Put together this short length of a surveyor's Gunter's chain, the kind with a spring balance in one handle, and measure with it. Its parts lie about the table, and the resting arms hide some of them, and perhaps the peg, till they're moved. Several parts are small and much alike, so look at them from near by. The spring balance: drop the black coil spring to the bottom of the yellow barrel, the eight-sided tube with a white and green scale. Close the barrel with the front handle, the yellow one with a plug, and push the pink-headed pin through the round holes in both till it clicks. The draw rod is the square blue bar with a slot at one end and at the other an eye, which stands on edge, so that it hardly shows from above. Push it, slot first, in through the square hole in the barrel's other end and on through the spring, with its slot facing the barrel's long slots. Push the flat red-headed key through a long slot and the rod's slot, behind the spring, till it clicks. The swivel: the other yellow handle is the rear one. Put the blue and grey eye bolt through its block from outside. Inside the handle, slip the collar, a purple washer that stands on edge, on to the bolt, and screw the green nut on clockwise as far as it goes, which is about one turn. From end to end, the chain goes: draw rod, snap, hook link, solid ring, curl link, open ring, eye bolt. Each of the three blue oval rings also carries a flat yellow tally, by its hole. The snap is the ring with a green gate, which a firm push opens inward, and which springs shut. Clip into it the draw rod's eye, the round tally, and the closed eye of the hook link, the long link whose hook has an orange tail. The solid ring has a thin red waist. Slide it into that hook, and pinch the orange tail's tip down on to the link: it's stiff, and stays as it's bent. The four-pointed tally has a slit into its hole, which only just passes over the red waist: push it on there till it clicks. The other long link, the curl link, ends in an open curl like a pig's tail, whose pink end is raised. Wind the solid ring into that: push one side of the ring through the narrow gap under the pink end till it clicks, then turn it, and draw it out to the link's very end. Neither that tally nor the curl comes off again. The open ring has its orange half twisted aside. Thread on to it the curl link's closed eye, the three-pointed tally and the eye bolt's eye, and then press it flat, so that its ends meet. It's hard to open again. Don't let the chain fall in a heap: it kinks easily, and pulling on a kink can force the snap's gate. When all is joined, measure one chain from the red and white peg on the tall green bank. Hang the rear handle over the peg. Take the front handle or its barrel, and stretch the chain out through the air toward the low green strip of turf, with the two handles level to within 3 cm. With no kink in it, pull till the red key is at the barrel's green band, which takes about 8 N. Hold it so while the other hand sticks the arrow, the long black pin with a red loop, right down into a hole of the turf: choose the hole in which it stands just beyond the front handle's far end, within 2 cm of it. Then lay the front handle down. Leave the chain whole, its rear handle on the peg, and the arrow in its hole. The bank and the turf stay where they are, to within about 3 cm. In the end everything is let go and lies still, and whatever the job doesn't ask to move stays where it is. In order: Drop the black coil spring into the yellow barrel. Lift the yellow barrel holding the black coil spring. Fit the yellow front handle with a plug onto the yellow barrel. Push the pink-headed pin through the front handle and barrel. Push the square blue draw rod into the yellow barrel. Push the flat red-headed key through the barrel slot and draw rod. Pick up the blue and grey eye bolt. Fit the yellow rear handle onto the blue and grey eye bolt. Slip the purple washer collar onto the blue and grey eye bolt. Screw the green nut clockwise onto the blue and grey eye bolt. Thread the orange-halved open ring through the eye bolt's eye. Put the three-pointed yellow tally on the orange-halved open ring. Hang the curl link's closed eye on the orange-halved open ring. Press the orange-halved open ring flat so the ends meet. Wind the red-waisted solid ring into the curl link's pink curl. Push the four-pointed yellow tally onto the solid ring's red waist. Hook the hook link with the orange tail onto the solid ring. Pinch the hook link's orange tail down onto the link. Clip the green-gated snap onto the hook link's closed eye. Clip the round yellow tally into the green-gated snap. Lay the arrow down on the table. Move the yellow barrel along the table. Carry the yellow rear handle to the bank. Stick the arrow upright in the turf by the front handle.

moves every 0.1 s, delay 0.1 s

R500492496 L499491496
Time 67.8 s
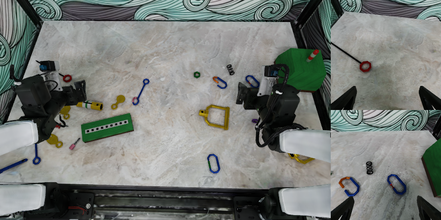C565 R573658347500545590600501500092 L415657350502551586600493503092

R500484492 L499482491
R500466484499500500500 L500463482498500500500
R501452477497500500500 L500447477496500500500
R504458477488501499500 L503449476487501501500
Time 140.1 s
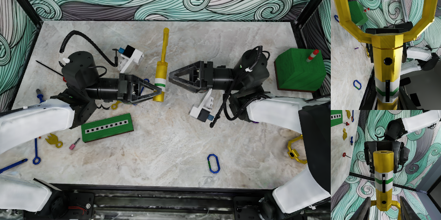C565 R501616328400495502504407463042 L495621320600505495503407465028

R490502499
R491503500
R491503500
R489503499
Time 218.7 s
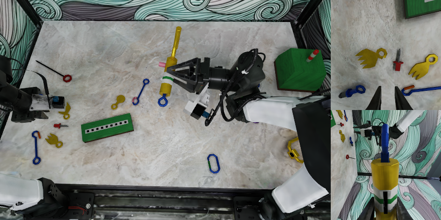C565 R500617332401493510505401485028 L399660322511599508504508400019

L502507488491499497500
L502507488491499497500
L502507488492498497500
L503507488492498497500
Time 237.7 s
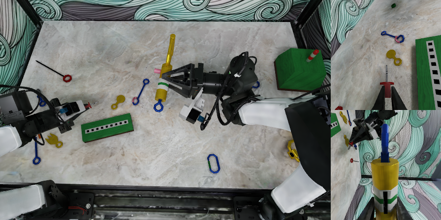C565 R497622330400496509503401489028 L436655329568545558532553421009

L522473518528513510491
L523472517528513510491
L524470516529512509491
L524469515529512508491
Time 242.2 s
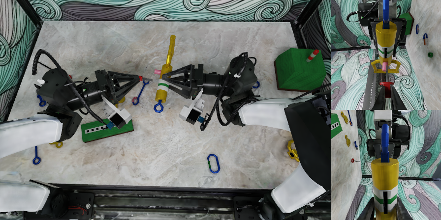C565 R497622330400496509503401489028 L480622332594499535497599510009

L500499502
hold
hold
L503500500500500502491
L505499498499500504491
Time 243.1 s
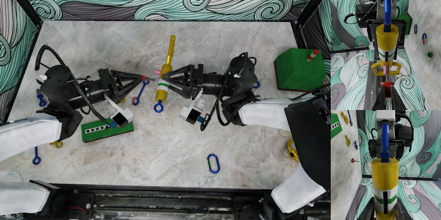C565 R497622330400496509503401489028 L483621331594503535493599511009

L504500498
hold
L499497499
L499496499
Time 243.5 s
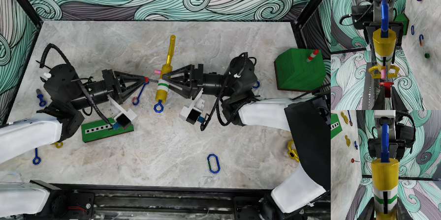C565 R497622330400496509503401489028 L484623331593507535490599509009

L499494499
L499495499
L499495499
L500495499
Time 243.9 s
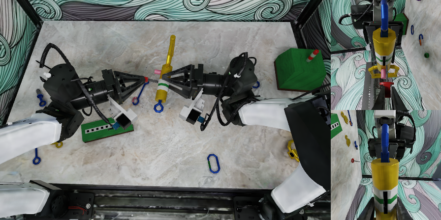C565 R497622330400496509503401489028 L484622331593507536490599509009

L500496499
L500495499
L500495499
L500495499
L500495499
L500495499501499499491
L501495499
L501497499
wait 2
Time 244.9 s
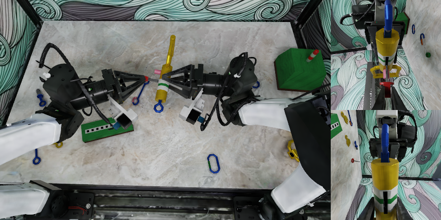C565 R497622330400496509503401489028 L484621331593506536490599510009

hold
L502499499
L505499498
L504499499
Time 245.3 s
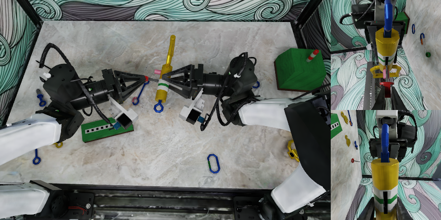C565 R497622330400496509503401489028 L485621331593506536490599510009

L502499500
hold
hold
L503499500
L505499500
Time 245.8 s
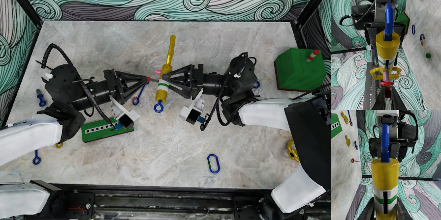C565 R497622330400496509503401489028 L485621330593506537490599509009

L507500499
L507500499
L506500500
L504499500
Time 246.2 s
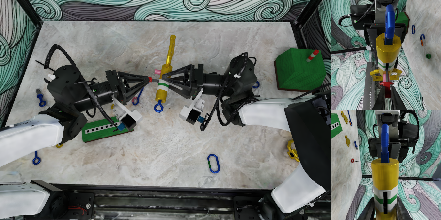C565 R497622330400496509503401489028 L487622330592507538489599509009

L503500500
L503500500
L503499500
L502499500
L502499500
L503499500
L503500500
L502499500
L502499500
L503500500
L503500500
L505500500501500497491
L508501499502500495491
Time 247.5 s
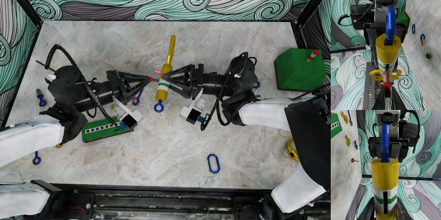C565 R497622330400496509503401489028 L487622330592506538490599509009

L510501498502500495491
R499500498 L511501496502501496491
R497500497 L510501494501502498491
R497500496 L509501493501503499491
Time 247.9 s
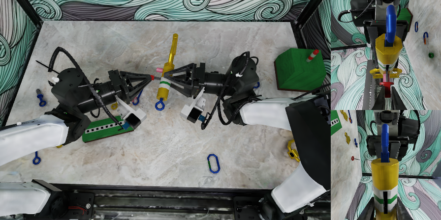C565 R498622332401496512502401489028 L488622332591504542492599509009

R496500495 L508501492501504499491
R496500495 L508501492501505499491
R496500494 L508501491501505499491
R496500494 L508501491501505499491
R496500494 L508501491501505499491
R496500494 L508501492501505499491
R496500495 L508501491501505499491
R496500494 L508501491501505499491
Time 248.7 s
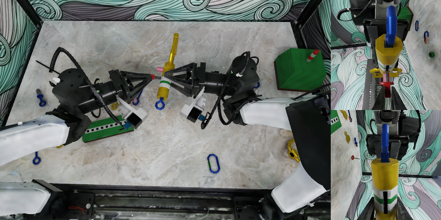C565 R498622332401496512502401489028 L488622332591503542492599509009

R496500494 L508501491501505499491
R496500495 L508501491501505499491
R496500495 L507501491501505499491
R496500495 L508501491501505499491
R496500494 L505501493501504500491
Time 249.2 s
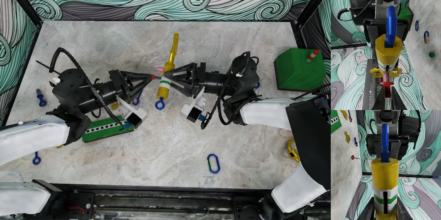C565 R498622332401496512502401489028 L488622332591503542492599509009

R496500494 L502501495501504500491
R496500495 L499501496501503500491
R496500495 L499501496501503500491
R496500495 L497500498501503501491
R497500495 L494500499501503501491
R497500495 L493500500
R498500496 L495500501
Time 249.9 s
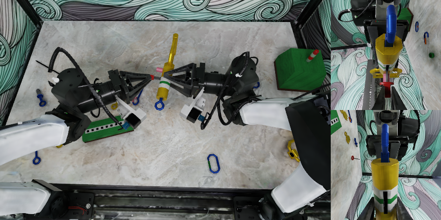C565 R498622331401496511502401489028 L488622332592503540493599509009

R499500497 L496500501
R499500497 L497500501
R499500498 L497500501
R500500498 L497500501
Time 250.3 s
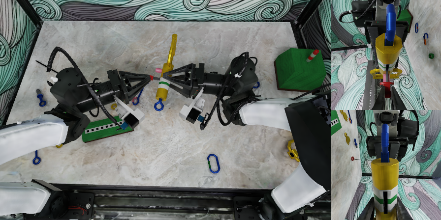C565 R497622331401496511502401489028 L487622331592503539493599509009

R500500498 L497500502
R500500498 L497500502
R500500498 L497500502
R500500498 L497500502
R500500498 L497500502
L497500502
L498500501
hold
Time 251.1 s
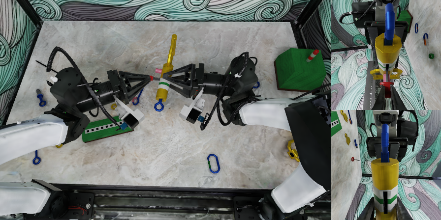C565 R497622331401496510502401489028 L487622331592503538493599510009

L499500502
L499500502
L500500501501499503491
L501500499501499505491
L501499500501498506491
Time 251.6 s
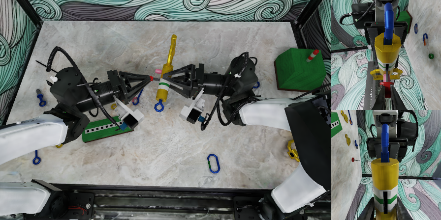C565 R497622330401496510502401489028 L487622331592504538491599511009

L500500501501498506491
R501499502 L502500501501498504491
R501499502 L503501502500498502491
R501499502 L504501502
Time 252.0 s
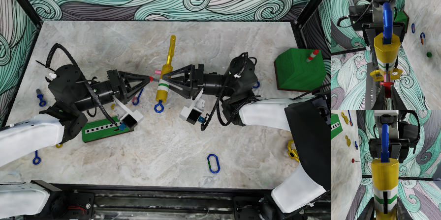C565 R497622330400497509502401489028 L487621330592507538487598512009

R501499502 L505501501
R501499502 L505501501
R500499502 L505501501
L504501501
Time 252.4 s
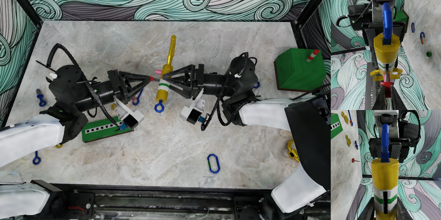C565 R497623330400497509502401489028 L487622331592508539487598512009

L504501501
L504501501
L504500500
L504501500
L504501500
L504500500
L504500500
L504500500
L504500500
L504501500
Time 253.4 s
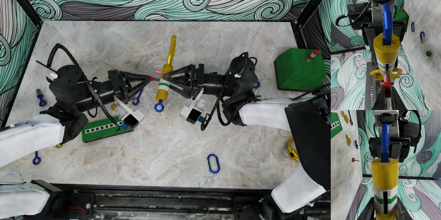C565 R497623330401497510502401489028 L487622331591508540487598512009

L504501500
L503501500
L503501499
R500499498 L503501499
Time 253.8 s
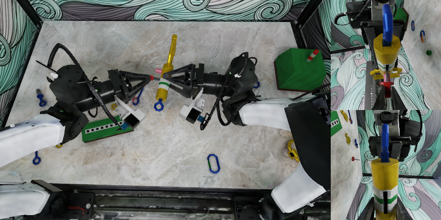C565 R497623331401497511502401489028 L487622331591508541486598512009

R500499498 L501501500
R500499498 L498501501500501499491
R500499498 L496501501500502498491
R500499498 L494501500500502497491
L496501502500502497491
L498501502499502497491
L501501502
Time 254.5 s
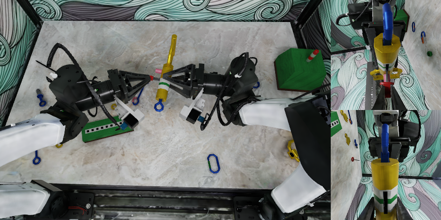C565 R497622331401496510503401489028 L487621331592507539488599512009

L503502501
L502502502
L503502501
L505502501
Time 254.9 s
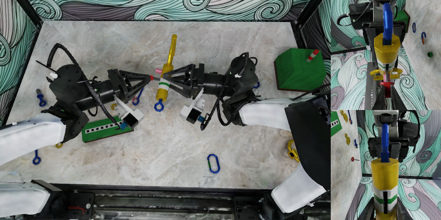C565 R498622331401496511503401489028 L487621331592506538489599512009

L505502500
L505502500
L504502500
L504502500
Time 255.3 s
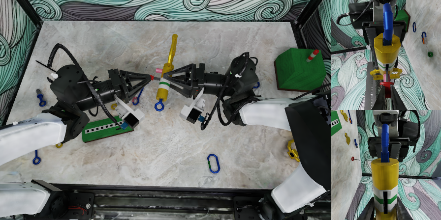C565 R498622331401496511502401488028 L488621331592506539489599512009

L504502499
R499500499 L504502499
L504502499
R499500498 L504502499
R499500498 L504502499
R498500498 L504502499
R499500498 L504502499
R499500499 L504502499
R498500498 L504502499
R498500498 L503502499500501498491
R499500498 L502502499
R499500498 L500502499500501497491
R498500498 L497502500500500496491
R498500498 L498502499500500496491
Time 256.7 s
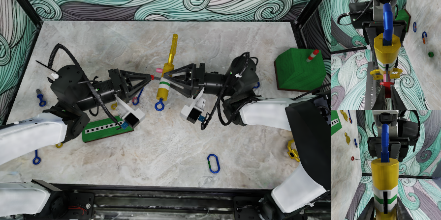C565 R498622331401496511503401488028 L488622332592505539490599512009

R498500498 L500502496500500497491
R498500498 L500502495
R498500498 L500502495
R498500499 L500502494
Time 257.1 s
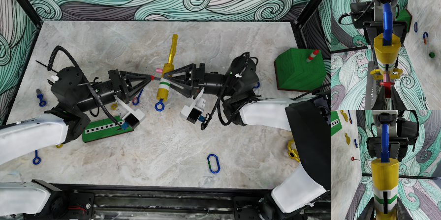C565 R498622331401496510503401488028 L488622331592504539491599512009

L501502493
L501502492
L501502492
L501502492
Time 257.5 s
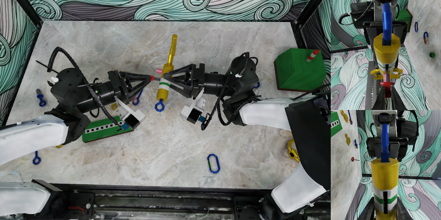C565 R498622330401496510503401488028 L488622331592503540491599512009

L501502493
L501502493
L502502494
L502502494
L502502494
L502502494
L502502494
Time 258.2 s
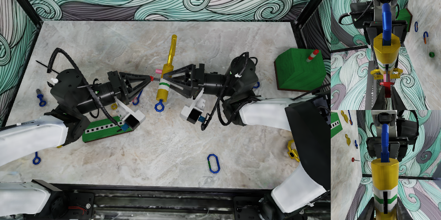C565 R498622330401496510502401489028 L488622331592503540491599512009

L502501494
L502501494
L502501495
L502501495
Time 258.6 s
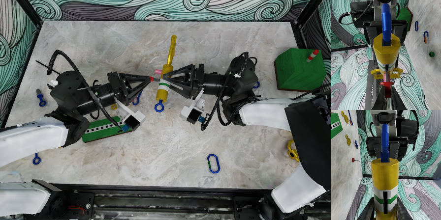C565 R497623330401497510502401489028 L487622331591503541492599512009

L502501495
L503501495499503500491
L502501495499503500491
L502501495499503500491
L503501495499503500491
L503501495499503500491
R499499500 L504501494499504500491
R498499499 L505502493499505499491
R497499498500500500490 L507502492499506499491
R496499497500499500490 L508502491498507499491
R496499497 L509502490498508499491
R495498496500498500490 L511502489498509498491
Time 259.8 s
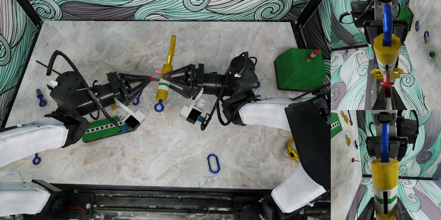C565 R497622330401497510502401489028 L487622331591502541493599511009

R495499496 L511502489499509499491
R495499496 L511502489499509499491
R495499495 L511503488499509499491
R495499495 L511503488499509500491
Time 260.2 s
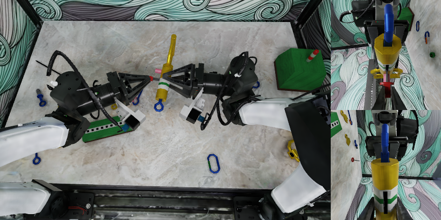C565 R497622331401496510502401489028 L487622331591501542494599510009

R495499495 L511503488499509500491
R495499495 L511503488499509500491
R495500495 L511503488499509500491
R495500495 L511503488499509500491
R495500495 L510503488499509500491
R495500495 L511503488499509500491
R495500495 L511503488499509500491
R495500495 L511503488499509500491
R495500495 L511503488499509500491
R496500495 L507503491500507500491
R496500496 L504502493500506500491
R496500496 L503502494500506500491
R498500497500499500490 L501502496500504500491
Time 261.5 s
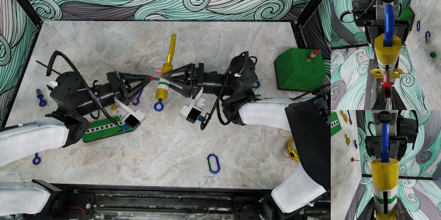C565 R497622331401496510503401488028 L487621331591501542494599511009

R499501498 L499502497500503500491
R500501499 L498502498499503500491
L497501500
R501502499 L496501502500502500491
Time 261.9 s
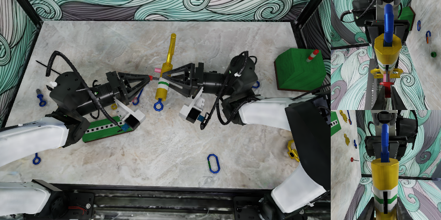C565 R497621331401496510503401488028 L487621331591500542495599511009

R501502499 L496501503
R501502500 L496501503
R502502500 L496501503
R502502500 L497501503
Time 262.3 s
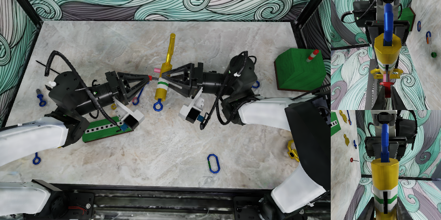C565 R497621330401496509503401488028 L487621331591500541495599512009

R502503500 L497502503
R502503500 L497502503
R502503500 L497502503
R502503500 L497502503
R502503500 L497502503
R503503500 L498502503
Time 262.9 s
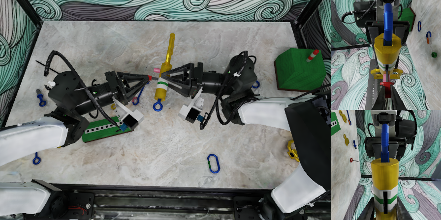C565 R496621330400496509503401488028 L486621331592500540495599512009

R503503501 L498502504
R503503502 L498502505
R503503502 L498502505
R503503502 L498501505
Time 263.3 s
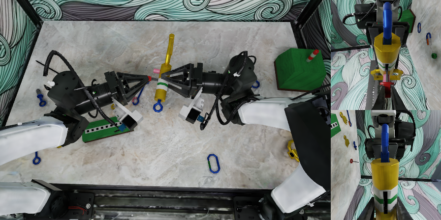C565 R496621330400496508503401488028 L486621330592500539495599512009

R503503502 L498501505
R503503502 L497501504
R503503503 L496500503
R503503502 L494499502499497500491
R503503502 L493499502
R503503503 L494499501
R503503503 L494499501
R503503503 L495499501
R503503503 L494499501
R503503503 L495499501
R503503503 L495499501
R503503503 L495499501
R503503503 L494499502
R503503503 L494499502
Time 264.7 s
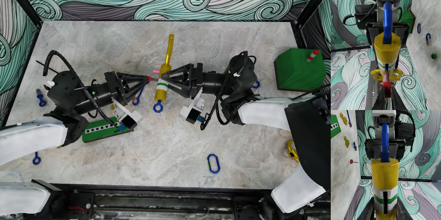C565 R496621329400496507503401488028 L486621330592500538495599512009

R502503503 L495499501
R502503503 L495500501
R502503503 L495500501
R502503504 L495500502
R502503504 L496500502
R502503503 L495500502
R502503503 L494500503
R502503502 L493499503
R501503502 L493499504
R501503502 L492499505
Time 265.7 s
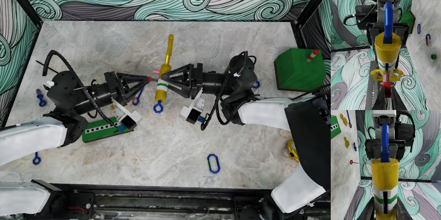C565 R496621329400496506503401488028 L486621330593500538496599511009

R502503503 L492499505
R502503503 L492499505500497500491
R502503503 L492499506500497500491
R501503503 L493499505500497500491
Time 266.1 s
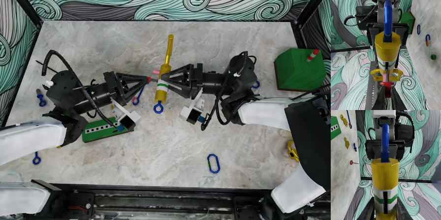C565 R496621329400496506503401488028 L486621330593500537496599511009

R501503503 L494499505500496500491
R501503503 L494499505500496500491
R502503503499503500490 L494499505500496500491
R502503504499503500490 L494499505500496500491
R502503503 L494499505500496500491
R502503503 L494499505500496500491
R502503503 L495499505500497500491
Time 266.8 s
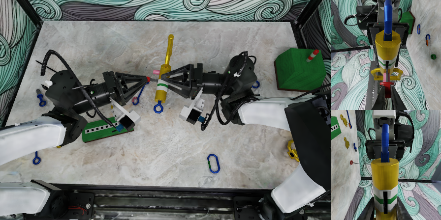C565 R496621329400496506503401488028 L485621330593500537496599511009

R501503503 L496500504
R501504502 L497500503
R501503501 L498500502
R501503501 L499500502
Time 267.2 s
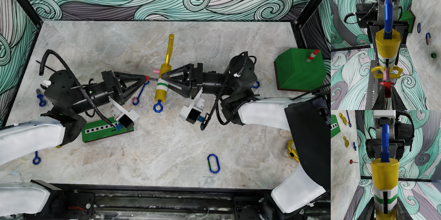C565 R496621329400496507503401488028 L485621330592500538496599511009

R501503501 L499500502
R501503501 L499500502
R501503501 L499500502
R501503501 L499500502
R501502501 L499500502
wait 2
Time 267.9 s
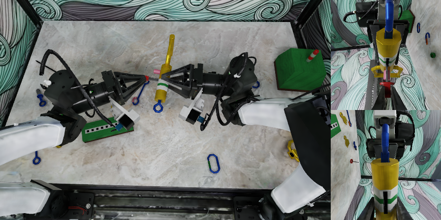C565 R497621330400496508503401488028 L484621331592500539495599511009

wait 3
L501499500501500501491
L504499499501500503491
L505499499501501505491
L506499499501501507491
L506500501501501506491
L506501500500501504491
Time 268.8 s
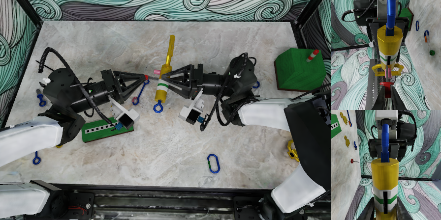C565 R497622330400496508503401488028 L484620331591503540491599512009

L506503498499502503491
L506502498500502502491
L505500498500503502491
L506499497500503501491
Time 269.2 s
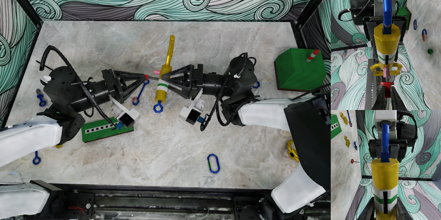C565 R497622329400496508503401489028 L484621332591505541490599511009

L506499497500503501491
L506498497
L506498497
L506498497
L506498497
